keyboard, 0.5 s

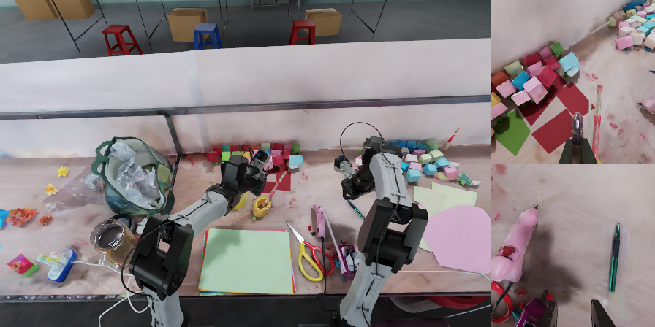R 350 715 484, -7 99 14, 90 1 43, 30. L 51 670 546, 60 44 66, 73 2 -68, 8. Camera 860, -2 74 67, 100 2 0

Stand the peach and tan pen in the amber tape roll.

L> d20 f5 w7 i3 e1 l3 x8
